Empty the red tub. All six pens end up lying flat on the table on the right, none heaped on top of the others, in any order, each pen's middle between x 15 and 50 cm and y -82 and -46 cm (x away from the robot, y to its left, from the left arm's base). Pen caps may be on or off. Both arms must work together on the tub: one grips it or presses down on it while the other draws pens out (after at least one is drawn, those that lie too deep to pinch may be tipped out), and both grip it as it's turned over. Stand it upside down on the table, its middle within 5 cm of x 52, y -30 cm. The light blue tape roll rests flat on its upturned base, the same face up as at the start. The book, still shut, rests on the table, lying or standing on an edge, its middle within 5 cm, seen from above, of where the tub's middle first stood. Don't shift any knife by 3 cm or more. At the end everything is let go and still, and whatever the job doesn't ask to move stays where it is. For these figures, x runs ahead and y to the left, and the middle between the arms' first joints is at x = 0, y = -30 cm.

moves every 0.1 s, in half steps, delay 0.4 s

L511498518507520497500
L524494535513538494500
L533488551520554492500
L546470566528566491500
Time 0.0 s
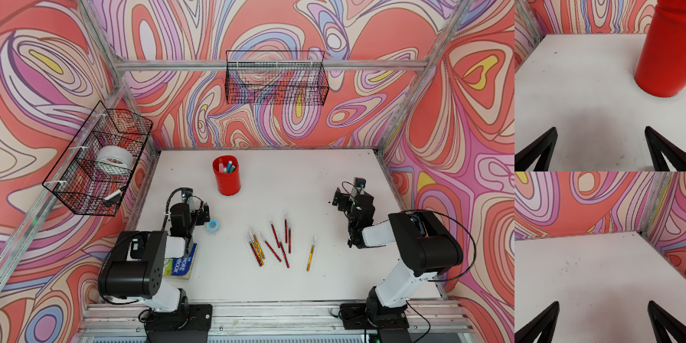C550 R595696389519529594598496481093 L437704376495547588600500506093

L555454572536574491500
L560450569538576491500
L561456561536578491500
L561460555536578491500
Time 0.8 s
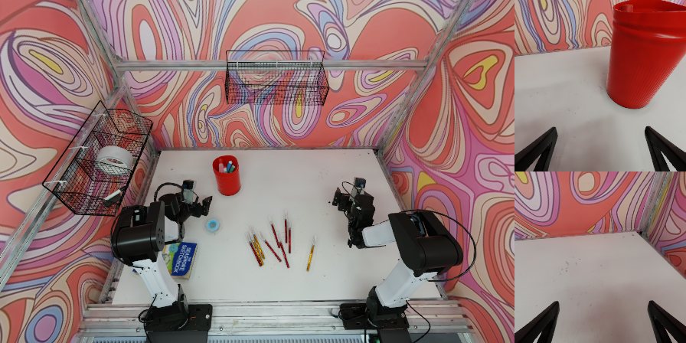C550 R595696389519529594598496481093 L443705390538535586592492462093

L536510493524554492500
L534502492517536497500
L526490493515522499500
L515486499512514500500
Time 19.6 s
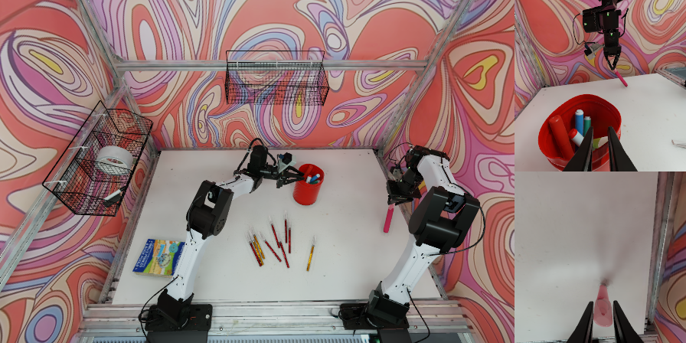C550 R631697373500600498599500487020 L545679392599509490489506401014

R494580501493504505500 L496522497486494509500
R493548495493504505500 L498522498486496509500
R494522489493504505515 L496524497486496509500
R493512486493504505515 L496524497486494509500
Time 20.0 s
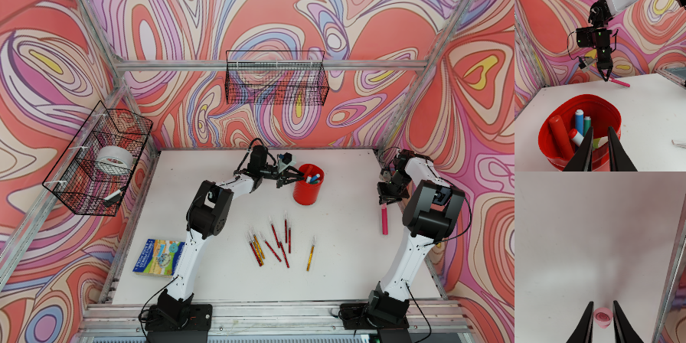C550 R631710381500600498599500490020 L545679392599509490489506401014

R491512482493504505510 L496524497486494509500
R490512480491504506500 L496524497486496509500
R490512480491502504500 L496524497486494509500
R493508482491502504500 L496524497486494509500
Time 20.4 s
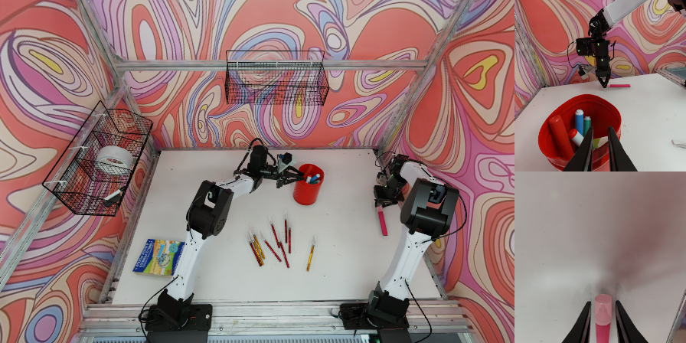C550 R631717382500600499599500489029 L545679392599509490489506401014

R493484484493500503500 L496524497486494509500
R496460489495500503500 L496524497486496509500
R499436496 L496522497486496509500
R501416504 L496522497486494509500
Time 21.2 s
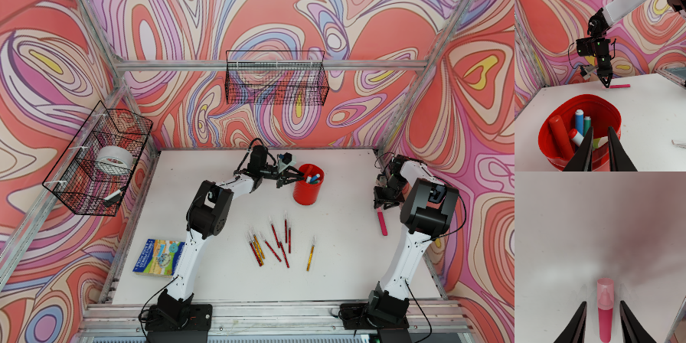C550 R630715380498600493599501488034 L545679392599509490489506401014

R412444554573448535513 L496492497486494509500
R411446560577448535509 L498480498488496510500
R409446560578446538512 L498464500488496508500
R407442559578446538508 L496446499491496506500
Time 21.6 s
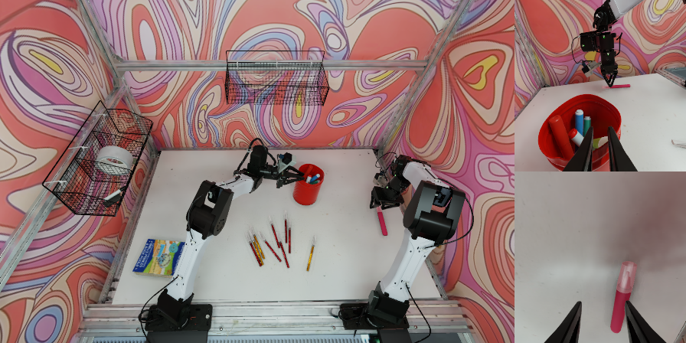C550 R622711377487599501599513497047 L545679392599509490489505401014

R405438559580446538513 L475448515495496503519
R403434556582446537509 L453450532500496502519
R402430552584446539513 L433458550504496499535
R404426551584446539508 L418466563507496497525
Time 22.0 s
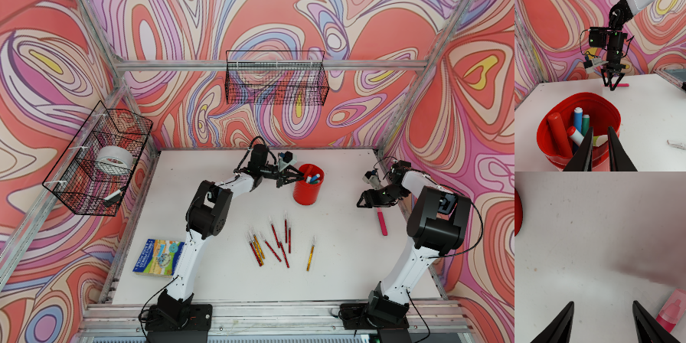C550 R609710379466592521593530523063 L545679392599512490490500401014

R405424547584446539512 L434498554511498494524
R406430543584448539509 L459520531516504491512
R411452538582448541509 L488534508521508488516
R418474535577446542505 L507540497525510487510
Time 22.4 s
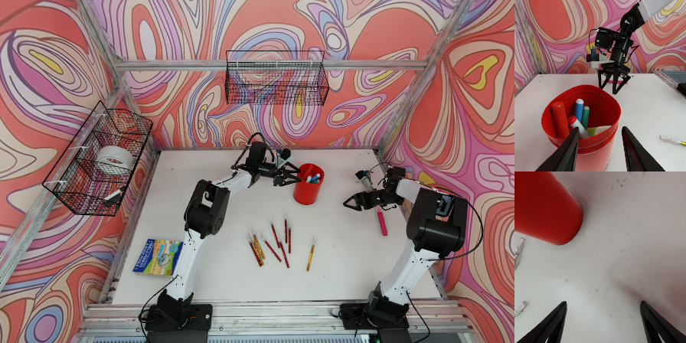C550 R595709383442574534578537551078 L541681396598516491492492401051

R432498534575446543500 L511544498529508485516
R442506534577448544500 L514542503532508484511
R443496540572458537500 L525516507534508482509
R442484537566466529500 L539492510536506483500
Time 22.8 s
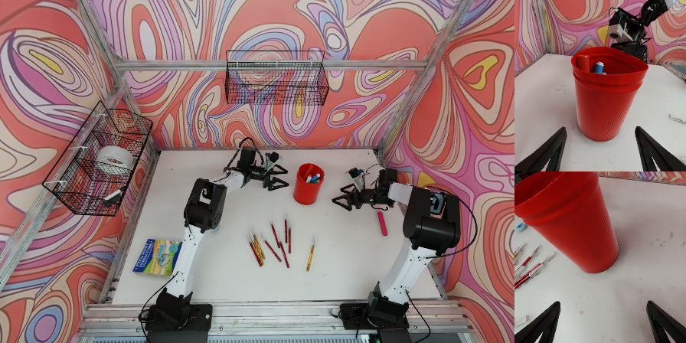C550 R582704388422549539557529577091 L533697401598519494497484401075

R443466532551478520500 L545472509527504485500
R451462529538486514500 L546470505516502489500
R473464521527492509500 L534466505510502492500
R491470513519496508500 L521466506505500495500
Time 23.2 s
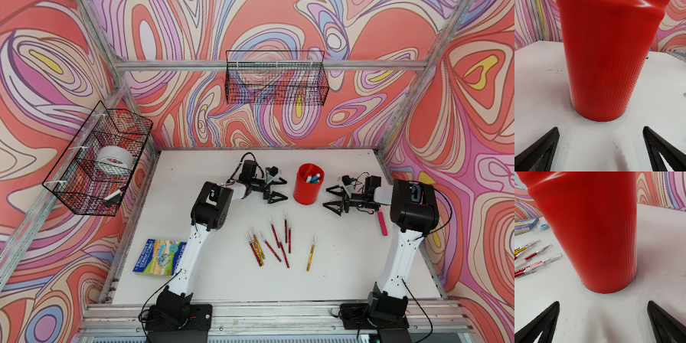C550 R572713391408525529534519592092 L534713400598518492494489401090

R498476508513496507500 L511466508505500495500
R500480502509496506500 L507466507503500494500
R500482500509496506500 L507466507503500494500
R500484500509496504500 L507466507503500494500
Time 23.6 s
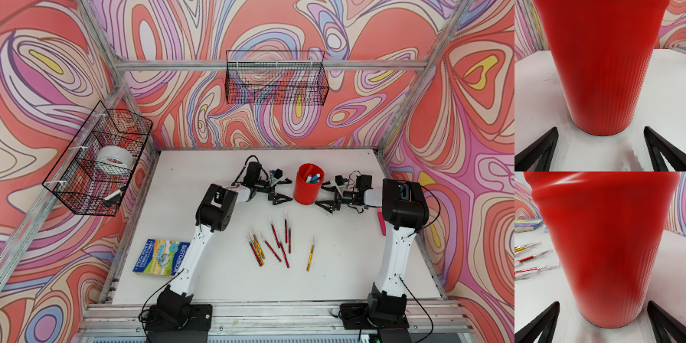C550 R565711395405516526527506596092 L539714400599515492493497400091

R500486500507496504500 L507468507505502495500
R500492498 L507468505507502495500
R500494500 L505470505509502496500
R500496502 L501472506509502496500
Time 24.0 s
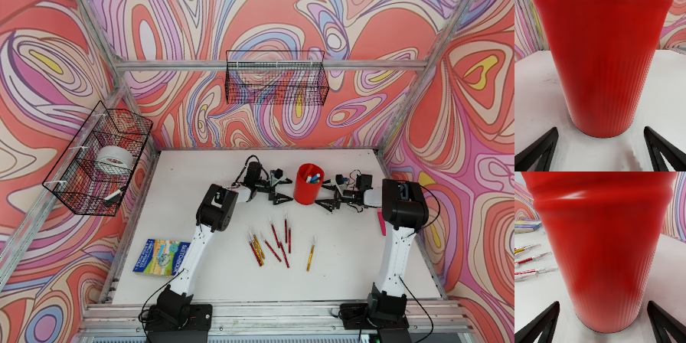C550 R565710395405515526527504596092 L539714400599515492493496400091

L498474508509500496500
R502498502 L498474508509500496500
R501498504 L497478506509500498500
R502498502 L497480504509500498500
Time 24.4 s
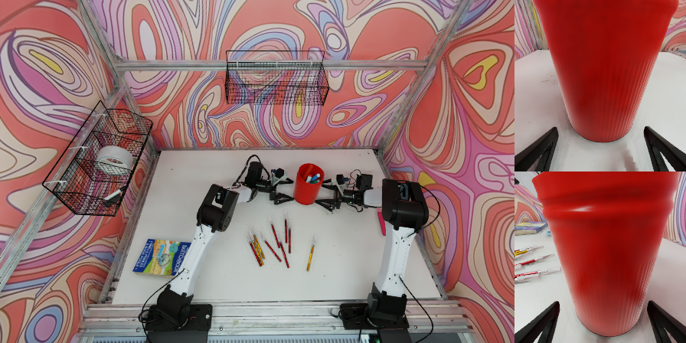C550 R565709395404512525525504597092 L540714400599514492493494400091

L499480504507500497500
L499480504507500497500
L499482504507502497500
L500482502507502497500
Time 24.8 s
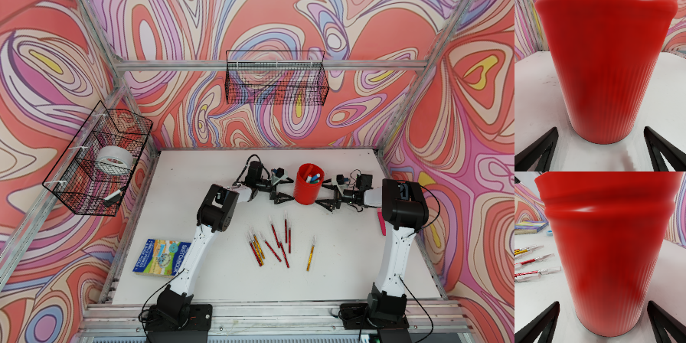C550 R564709395404512525525502597092 L541713400599514492493494400091

L500484502
L500486500
L502486500
L502486500
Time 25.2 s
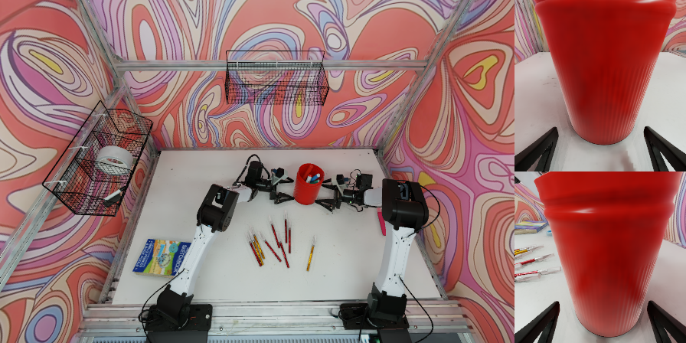C550 R565709395404512525525502597092 L541713400599514492492496400091

L502488502
L500494502
hold
hold
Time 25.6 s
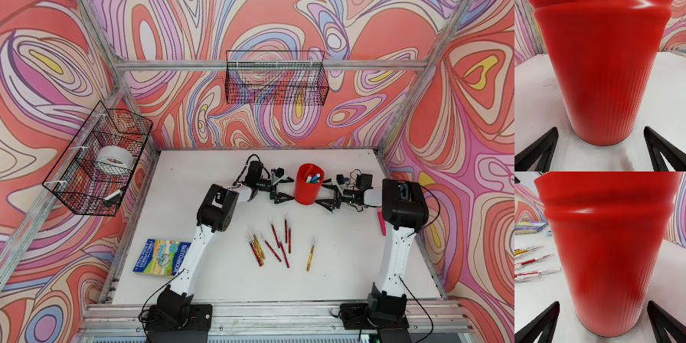C550 R565709395404512525525503597092 L541712400599513491492497400091

L500504498
L500504498
L498504500
L498504500
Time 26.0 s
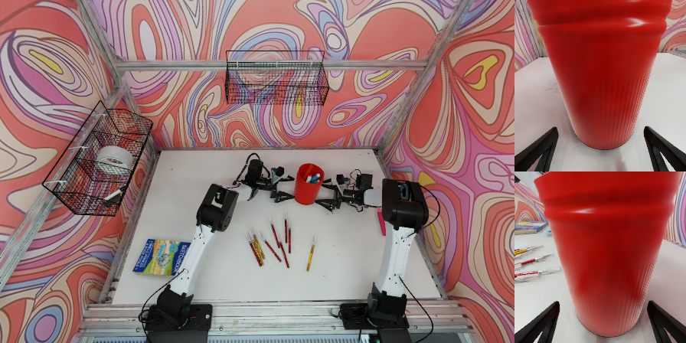C550 R565709395404512525525503597092 L541710400599513491491499400091

L500504500
L500504498
L500504498
L500504500
R493498505 L511504496
R486498509 L522504494
R483500513 L530504494
R479502512 L538504493
R480506510 L538506495
R484510509 L533512498495496503500
R491512506 L520520502493494503500
R493516503 L514524503493494505500
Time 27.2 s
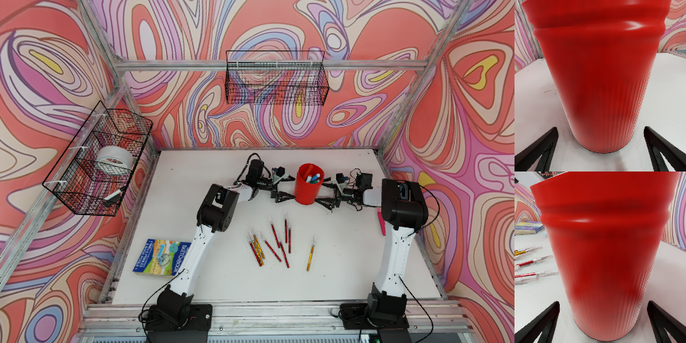C550 R564708396404512525525501597092 L542709400599513491491500400091

R495518503 L510526500493496503500
R496518501 L510526500493498503500
R496518499 L511526498493498503500
R496518499 L511526498493498503500
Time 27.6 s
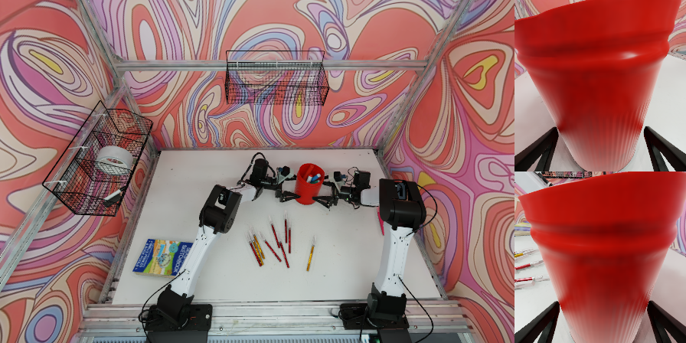C550 R562706398404512524525500597092 L546707399599512491491501400091

R496518499496502499495 L507530495493498503495
R496516497496502499495 L505530495493500503495
R496516497496502499495 L505530495493500503495
R497516495496502497508 L505528493493500505508
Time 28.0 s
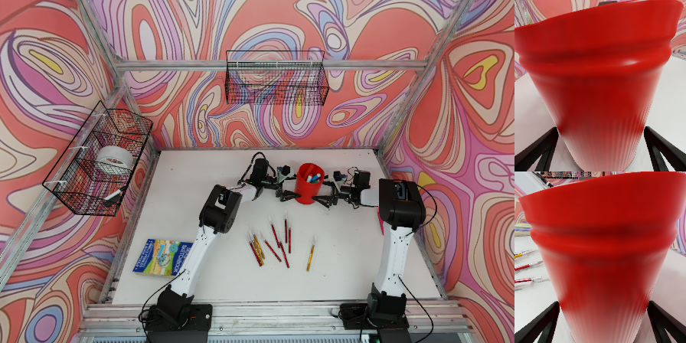C550 R561707398404512525525500597092 L547707400599512492492501400091

R497514495 L504528493493500505500
R497514495 L504528493493500505500
R497514495 L504526491493500505500
R497514495 L502526490493500505500
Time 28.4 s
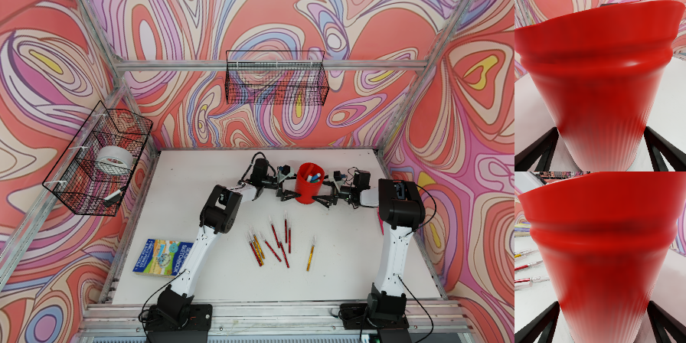C550 R562707398404511525525500597092 L547707400599511492492501400091

R497514495 L502526490493500505500
R497514495 L504526491493500505500
R497512495 L502526490493500505500
R497512495 L502526492493500505500
R497512495 L504526491493500505500
R497512495 L504526491493500505500
R497512495 L502526490493500505500
R497512495 L502526490493500505500
R497512495 L502526490493500505500
R497512495 L502526490493500505500
R506488489490504500500 L510496490485504501500
R518464483482508500500 L516464489478508498500
R525450474473512505500 L526450483468510498500
R530438469466512508500 L533438478460512496500
R533430466463512513500 L535428476460512496500
R531424465460510517500 L535424476458512496500
R532420463459510521500 L536420474456512497500
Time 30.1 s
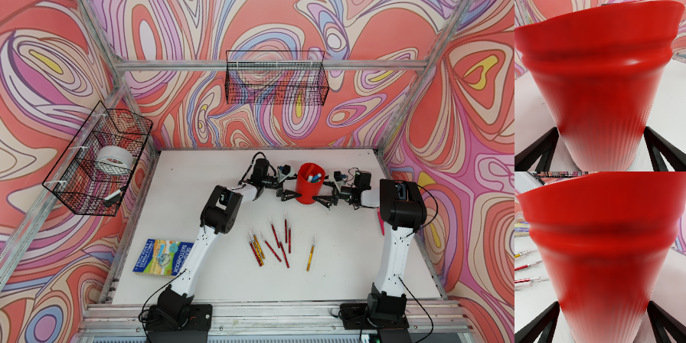C550 R563706397405513528528503596092 L548706400599511490490497401090

R532418461459510522500 L536420474455512499500
R532416459458510524500 L538420473455512501500
R534416460460510527500 L538422473453512503500
R533420458459510531500 L536426470452512505500
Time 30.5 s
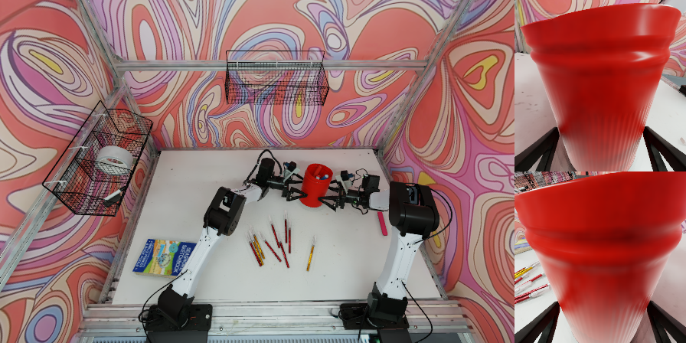C550 R568704392407517533537526589092 L554703395598508483486473405089

R533424456459512531500 L537432467450512506500
R534426454461512533500 L536434464449512508500
R533424456463512533500 L535434466451510509500
R533424456465512534500 L535434466451510509500
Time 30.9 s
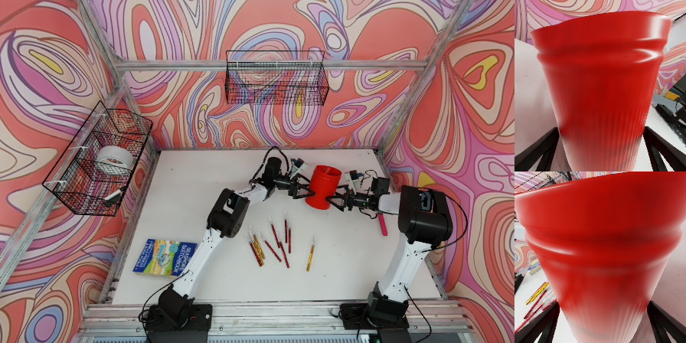C550 R574700386409519538542551575092 L560699391597506477483448416089

R533424456465514534500 L536436464453510509500
R531428455466514536500 L534440464453510509500
R531432457468514537500 L534444464455510510500
R528438461470512537500 L529450465457508512500
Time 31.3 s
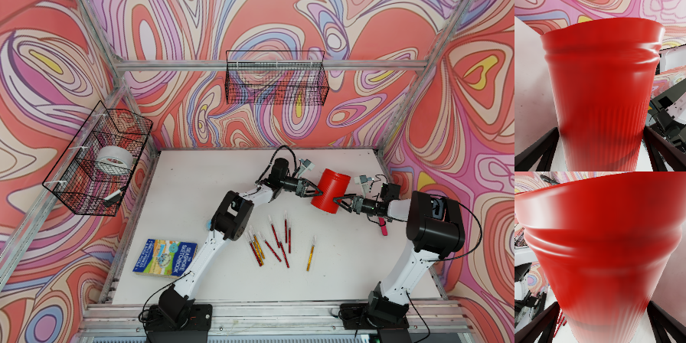C550 R579697379411519542541574554092 L566696386596505471485425436089

R528442463471512535500 L527454465459508512500
R526446462473512535500 L523458464459506512500
R524450462475512534500 L524460462461506513500
R520454461477512534500 L522464461460504515500
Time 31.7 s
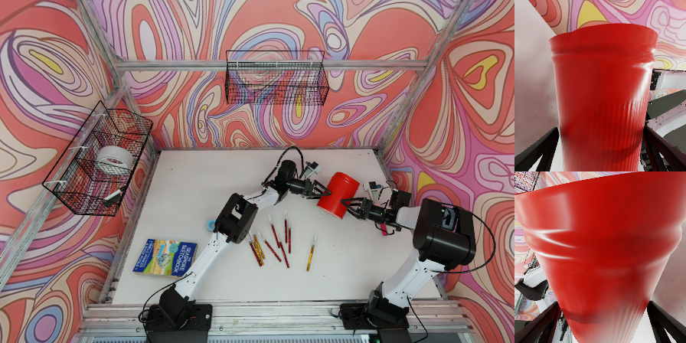C550 R584696372414519548535589528092 L572695381595504468490409459089

R520456461475512534500 L522466461460504515500
R519454463477512534500 L518464461462504517500
R519450465479512533500 L518458463464502515500
R519448467484512529500 L513454466466500516500
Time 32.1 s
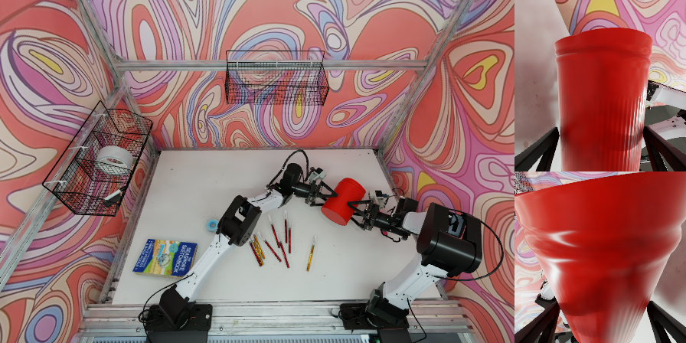C550 R587696366417519552525597504092 L576696376594505466499402482089

R516446471486514528500 L510450467466498518500
R514442472490514529500 L510446469470496519500
R515440474493516527500 L508442471472496517500
R513438476491516527500 L505440473472494517500
